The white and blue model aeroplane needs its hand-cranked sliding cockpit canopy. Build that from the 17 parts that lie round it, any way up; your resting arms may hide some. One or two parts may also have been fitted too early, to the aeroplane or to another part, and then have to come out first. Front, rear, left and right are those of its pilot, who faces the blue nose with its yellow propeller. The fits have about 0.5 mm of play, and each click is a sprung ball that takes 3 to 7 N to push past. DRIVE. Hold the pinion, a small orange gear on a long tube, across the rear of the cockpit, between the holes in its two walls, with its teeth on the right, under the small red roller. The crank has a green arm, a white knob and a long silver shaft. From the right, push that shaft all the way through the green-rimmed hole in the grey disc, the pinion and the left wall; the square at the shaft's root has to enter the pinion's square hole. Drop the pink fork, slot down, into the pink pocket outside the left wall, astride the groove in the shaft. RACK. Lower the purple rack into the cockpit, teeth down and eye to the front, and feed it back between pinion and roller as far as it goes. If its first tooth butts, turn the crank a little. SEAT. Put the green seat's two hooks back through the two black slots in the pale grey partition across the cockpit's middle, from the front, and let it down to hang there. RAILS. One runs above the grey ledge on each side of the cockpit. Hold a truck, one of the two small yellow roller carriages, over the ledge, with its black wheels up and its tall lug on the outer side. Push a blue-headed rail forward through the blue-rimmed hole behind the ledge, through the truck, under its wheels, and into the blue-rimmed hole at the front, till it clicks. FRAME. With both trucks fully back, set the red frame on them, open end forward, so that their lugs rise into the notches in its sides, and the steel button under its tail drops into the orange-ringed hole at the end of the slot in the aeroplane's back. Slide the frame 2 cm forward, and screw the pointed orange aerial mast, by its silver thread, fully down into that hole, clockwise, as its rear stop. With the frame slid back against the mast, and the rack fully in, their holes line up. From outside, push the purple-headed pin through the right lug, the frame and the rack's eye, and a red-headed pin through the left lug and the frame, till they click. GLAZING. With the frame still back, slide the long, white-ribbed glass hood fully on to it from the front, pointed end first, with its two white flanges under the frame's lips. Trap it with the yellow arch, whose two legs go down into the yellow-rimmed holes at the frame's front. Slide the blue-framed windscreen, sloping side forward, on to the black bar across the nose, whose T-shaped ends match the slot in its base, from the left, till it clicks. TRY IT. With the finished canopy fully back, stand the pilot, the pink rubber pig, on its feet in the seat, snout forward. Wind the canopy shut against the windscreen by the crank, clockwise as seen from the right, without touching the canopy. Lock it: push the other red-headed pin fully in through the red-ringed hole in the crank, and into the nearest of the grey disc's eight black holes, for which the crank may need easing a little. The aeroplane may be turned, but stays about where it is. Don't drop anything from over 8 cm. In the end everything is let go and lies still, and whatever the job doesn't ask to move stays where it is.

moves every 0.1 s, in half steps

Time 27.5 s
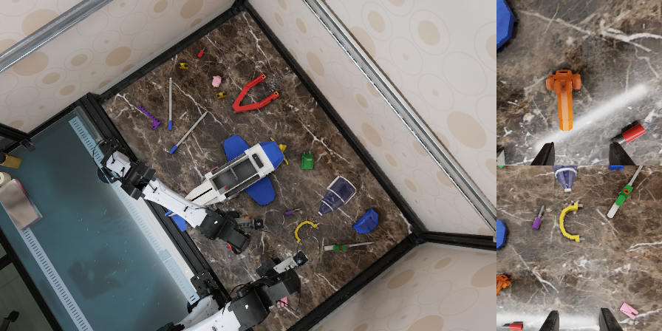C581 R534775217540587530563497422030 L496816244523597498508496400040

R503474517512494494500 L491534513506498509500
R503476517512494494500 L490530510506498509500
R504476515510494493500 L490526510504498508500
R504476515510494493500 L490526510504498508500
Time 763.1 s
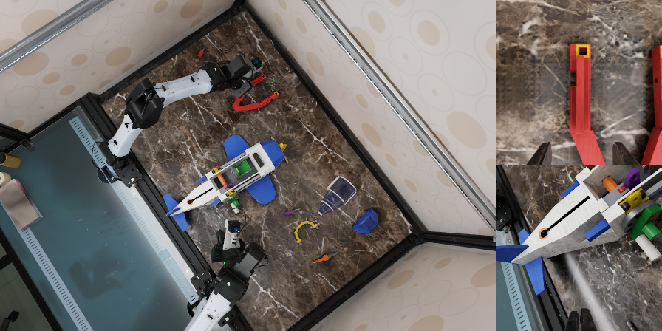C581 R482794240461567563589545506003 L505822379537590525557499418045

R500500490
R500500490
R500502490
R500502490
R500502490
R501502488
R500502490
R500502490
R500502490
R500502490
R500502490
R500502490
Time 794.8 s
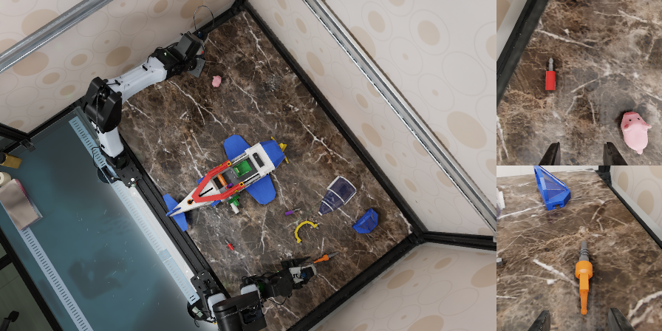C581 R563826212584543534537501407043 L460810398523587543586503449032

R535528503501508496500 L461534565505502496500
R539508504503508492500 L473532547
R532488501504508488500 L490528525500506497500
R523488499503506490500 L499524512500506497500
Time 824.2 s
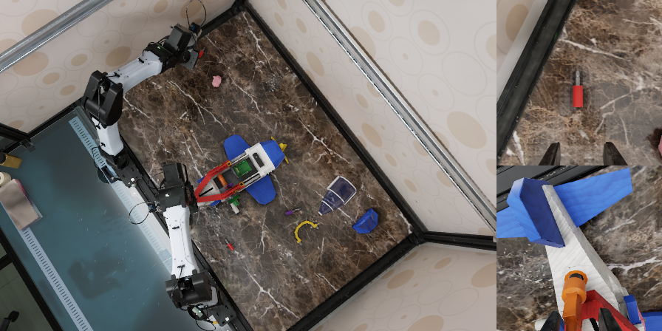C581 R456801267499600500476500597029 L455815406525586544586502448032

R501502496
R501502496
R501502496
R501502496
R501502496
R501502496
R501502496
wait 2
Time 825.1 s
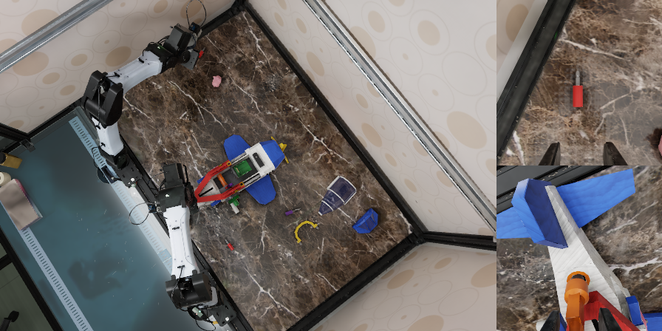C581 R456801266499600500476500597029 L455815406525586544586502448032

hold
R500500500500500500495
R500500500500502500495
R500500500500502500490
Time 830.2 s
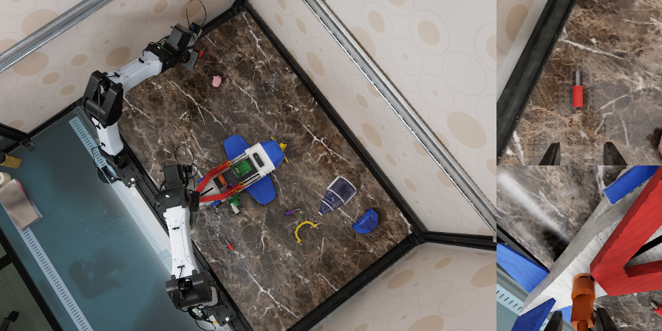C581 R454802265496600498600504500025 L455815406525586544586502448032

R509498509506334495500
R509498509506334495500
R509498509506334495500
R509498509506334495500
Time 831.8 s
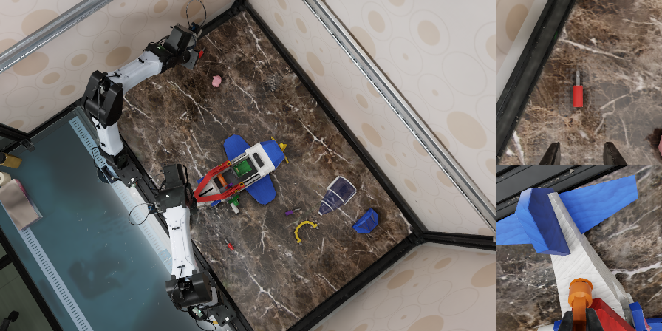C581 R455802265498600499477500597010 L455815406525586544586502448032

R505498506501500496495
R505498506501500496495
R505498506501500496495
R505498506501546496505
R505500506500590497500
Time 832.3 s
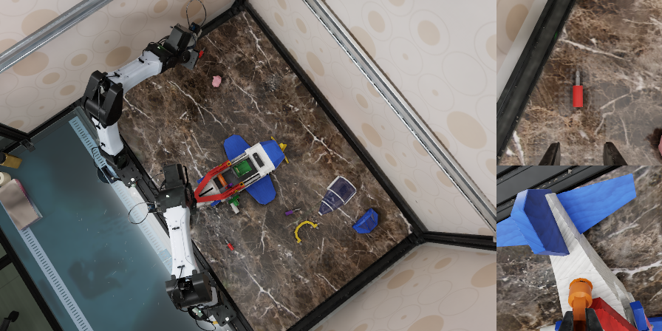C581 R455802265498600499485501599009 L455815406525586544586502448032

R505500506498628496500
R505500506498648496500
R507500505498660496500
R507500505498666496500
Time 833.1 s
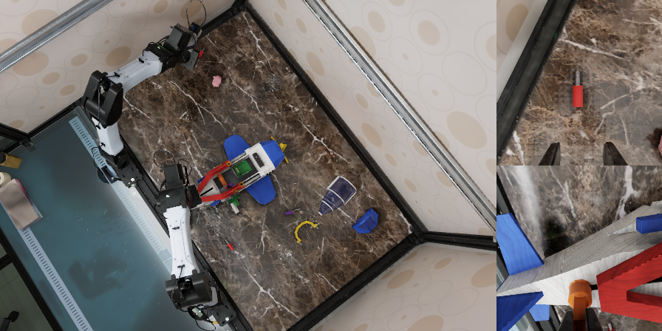C581 R455803266497600500596502528009 L455815406525586544586502448032

R506500499495668497500
R506500499495670497500
R506500499495670497500
R504500498495670497500
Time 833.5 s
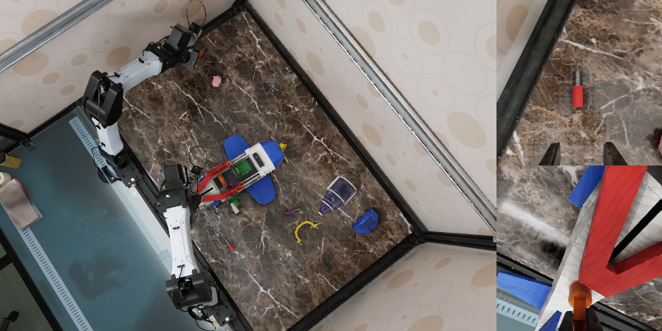C581 R455803266498600500588502453009 L455815406525586544586502448032

R503498500495670497500
R503498500497670498500
R503498500497624498500
R501498498497580498500
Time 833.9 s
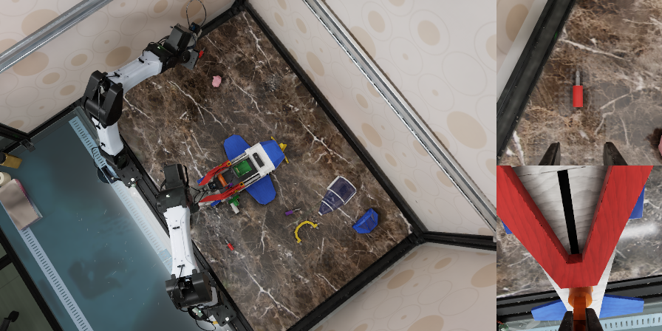C581 R455803266498600500538501408009 L455815406525586544586502448032

R500498500497542498500
R500500500500500500500
R500500500500500500500
hold
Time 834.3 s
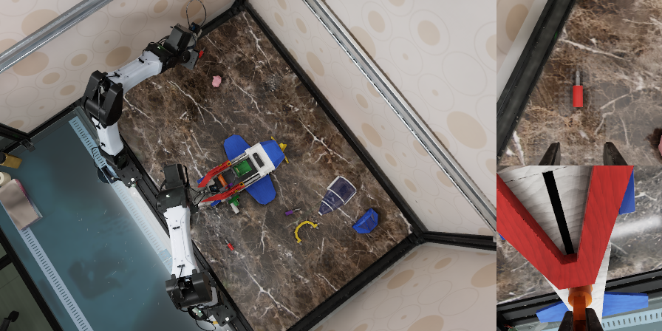C581 R455803266498600500533501405010 L455815406525586544586502448032

hold
R502500501501502498517
R502500501501502498517
R502500501501502498512
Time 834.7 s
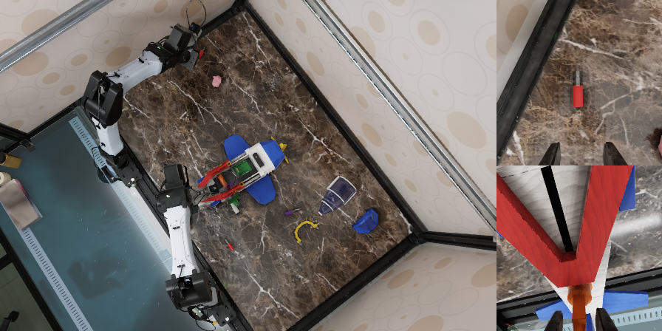C581 R455803266497600499533501405025 L455815406525586544586502448032

hold
R503500502
R503500502
R503500502502456497500
R505500503504410498500
R505500503505372496500
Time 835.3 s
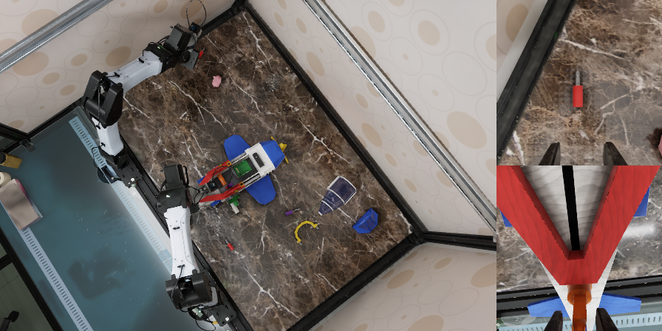C581 R455803266496600500552501415025 L455815406525586544586502448032

R503500502505352496500
R503500502505344496500
R503500502505338496500
R503500502505336496500
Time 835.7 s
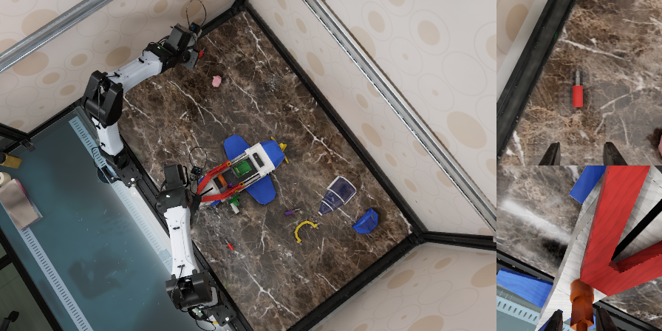C581 R455803266496600500595503470025 L455815406525586544586502448032

R505500503505334496500
R506500502505334496500
R506500502505332496500
R506500502505332496500
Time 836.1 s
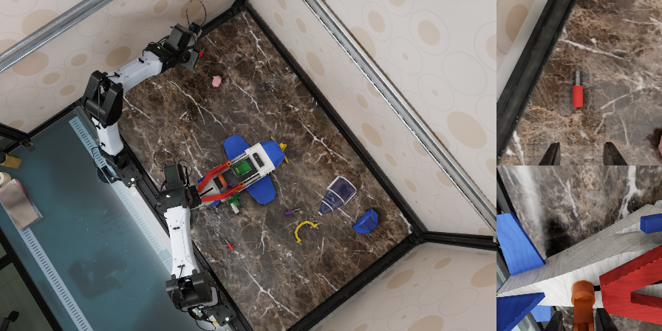C581 R455803266496600500589503546025 L455815406525586544586502448032

R506500502505332496500
R506500502505334496500
R506500502505334496500
R503500502505334496500
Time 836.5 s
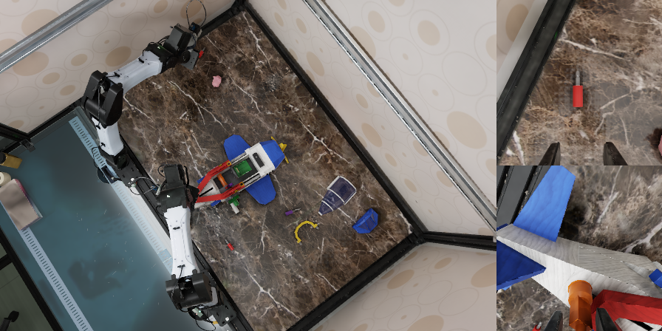C581 R455803266498600500530501595025 L455815406525586544586502448032

R503500502504332498500
R503500502504378498500
R503500502503422500500
R503500502501460498495
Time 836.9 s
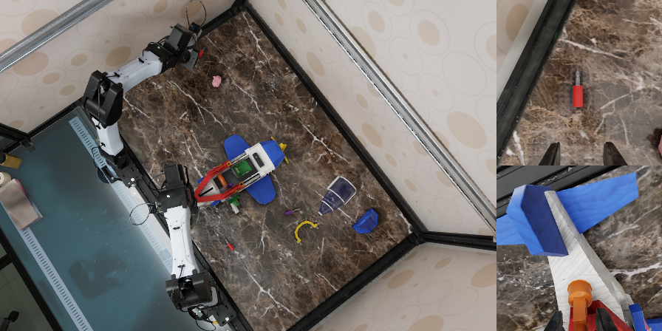C581 R455803266498600500475500597025 L455815406525586544586502448032

R503500502501480498495
R503500502500488500490
R503500502500494500490
R503500502500496500491
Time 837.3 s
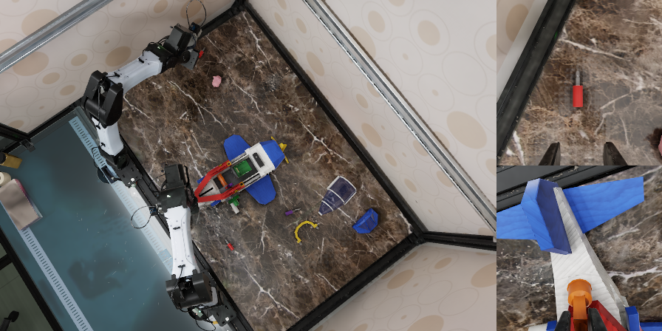C581 R456803266498600500469499595012 L455815406525586544586502448032

R502500501500498500493
R502500501500498500495
R502500501500498500495
R502500501500498500495
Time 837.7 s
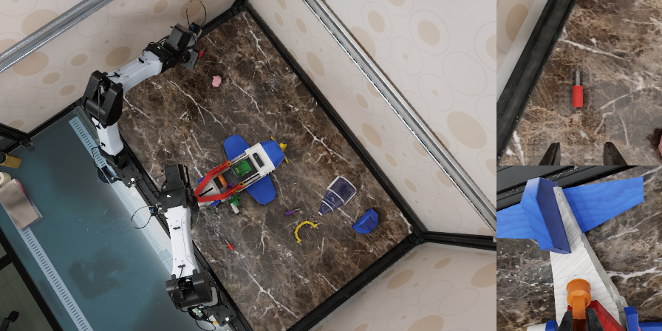C581 R456803266498600500468499595010 L455815406525586544586502448032

R502500501500498500505
R502500501498544499500
R502500501497590500500
R502500501496630499500
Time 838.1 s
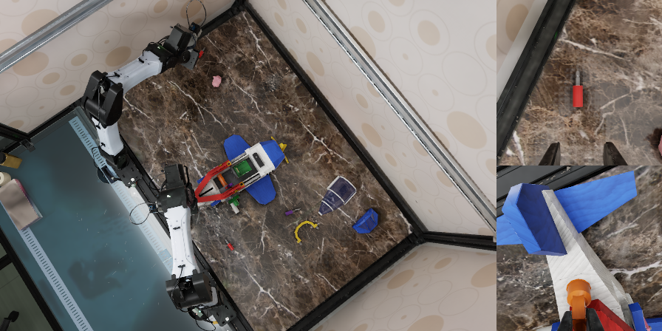C581 R455803266498600500484500599011 L455815406525586544586502448032

R500500500500500500500
R500500500500500500505
R500500500500488500500
hold
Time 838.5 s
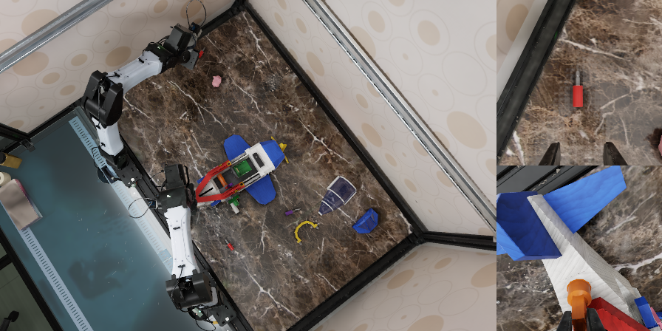C581 R455803266498600500491500600011 L455815406525586544586502448032

hold
R500500500500500500515
R500500500500500500515
R500500500500500500511
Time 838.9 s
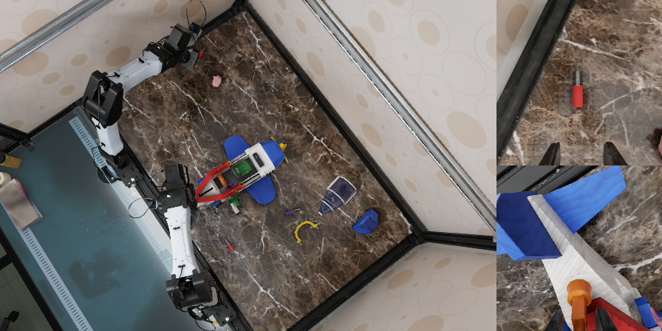C581 R455803266498600500491500600025 L455815406525586544586502448032

hold
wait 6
R500492500 L501510506500500500505
R500484500 L505520511500500500505
R500466500 L507532517
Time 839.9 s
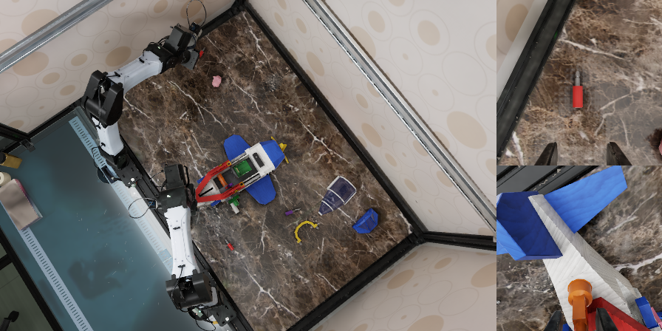C581 R456803265498600500491500600025 L455816406524586544586502448036

R500448500 L511542523
R499436502 L511534523
R500438497 L511520523
R501452491 L510502520
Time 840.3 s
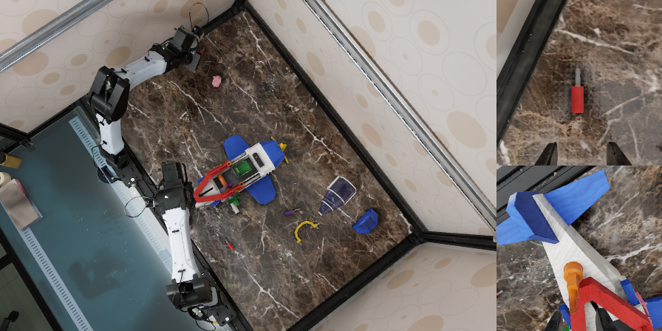C581 R455794267497600502491497600025 L456822407523588542586502449036

R501464491 L509494519505500496500
R501480491 L508492516
R500490493 L507492515
R501496496 L506494512
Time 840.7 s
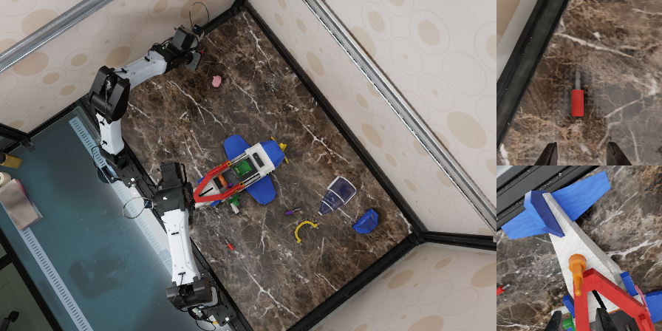C581 R456791266497600501491499600025 L456822408523587543586502449036

L506494512
L506494512
L506494512
R498498503 L506494512
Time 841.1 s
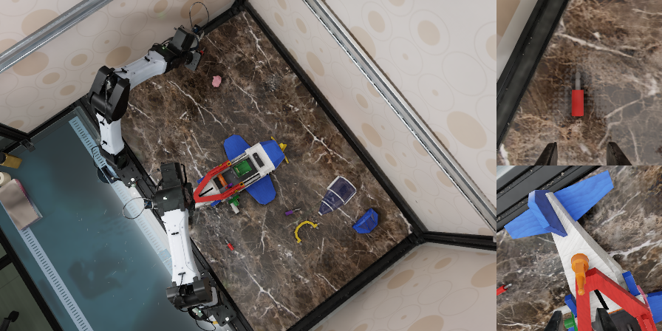C581 R456791265498600501491499600025 L456822408523587543586502449036

R498498503 L506494512
L505496511
R499504502 L503500507
R499504502
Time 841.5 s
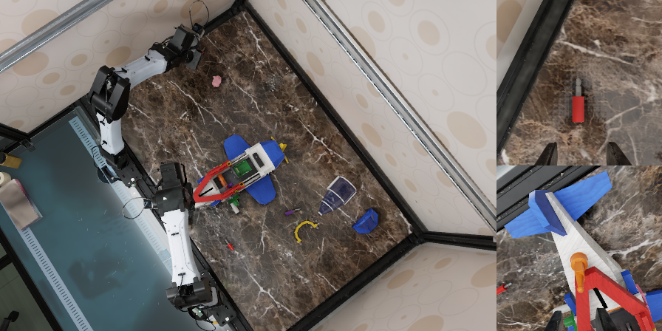C581 R456790265498600501491499600025 L457821409524586544586502449036

R498504503
R498506503
R499508502
R499508502
R499508502
R499508502
R499508502
R499508502
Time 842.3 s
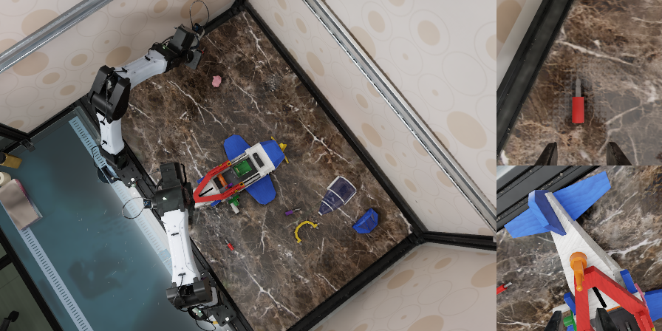C581 R456790266498600501491499600025 L457821409524586544586502449036

R499508502
R499506502
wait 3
L503508507
L503518512500498497500
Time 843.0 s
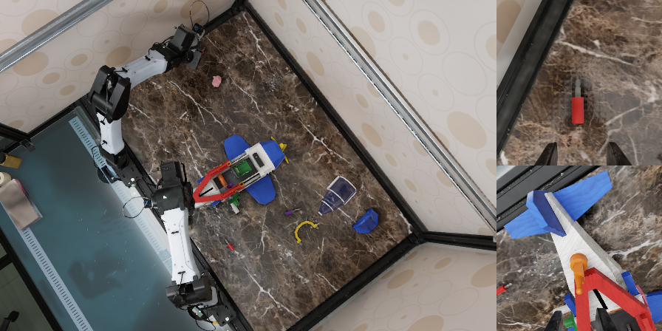C581 R456791266498600500491500600025 L457822409524586544586502449036

L505528521
L505530523
L508524523501498496500
L509516519
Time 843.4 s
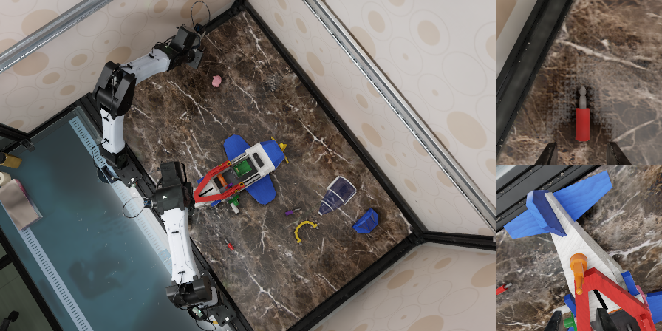C581 R456791266498600500491500600025 L457828412524587543586501449036

L510510514
L510508514
L510508514
L508508513
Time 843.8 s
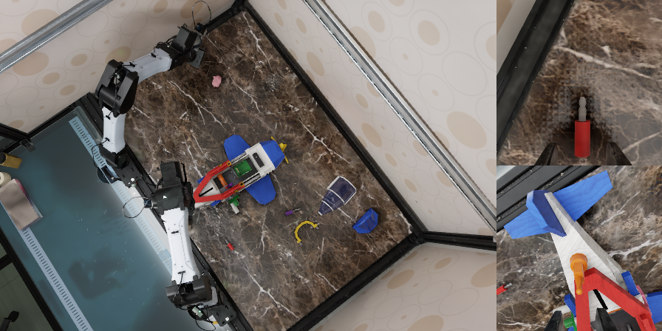C581 R456791266498600500491500600025 L458830414525586544586501449036

L506508509
L506508509
L505506506
L504502505
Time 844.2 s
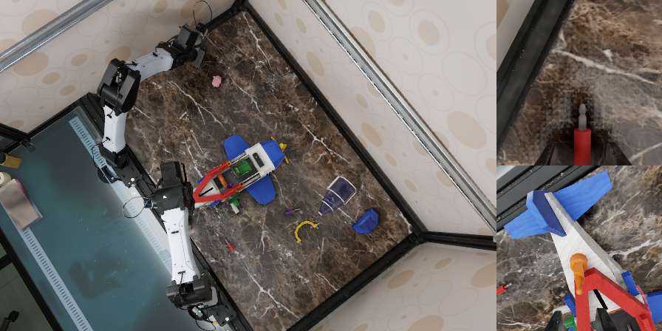C581 R456791266498600500491500600025 L459831415525586544586500449036

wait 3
L502500501
L502504501
L502506501
L500510500
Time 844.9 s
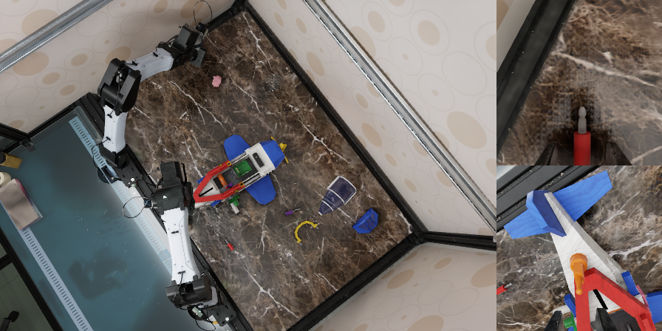C581 R456791266498600500491500600025 L459832416526586544586500449036

L500510500
L500512500
L501512498
L500512497
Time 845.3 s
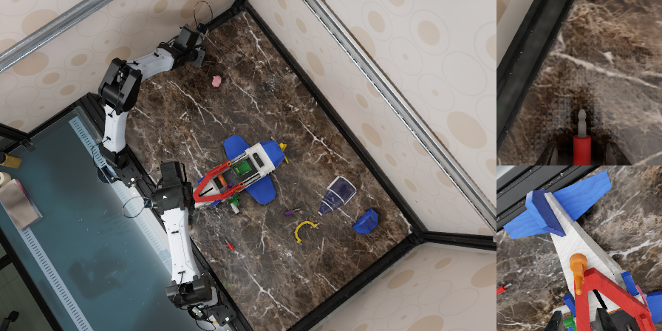C581 R456791266498600500491500600025 L459833416526586544586500449036

L500510497
L498508496
L498508496
L498508496
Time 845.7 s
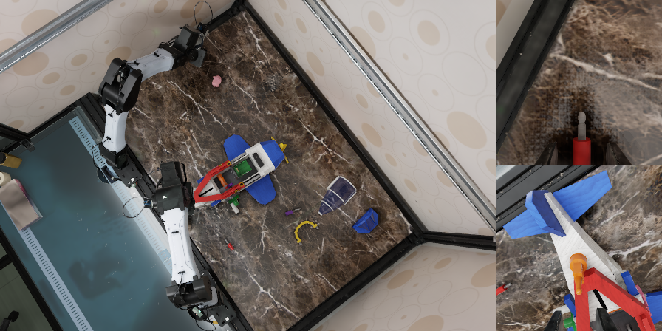C581 R456791266498600500491500600025 L460833416526586545586500449036

L497508493
L497508493
L497508493
L496508495
L497508493
L497508493
L497508493
L496508495
L497508493
L497508493
L496508495
L496508495
L496508495
L497508493
L497508493
L496508495
L496508495
L496508495
L496508495
L497508493
L496506495
L496508492
L494508491
L494506491
L497502493
L498500496
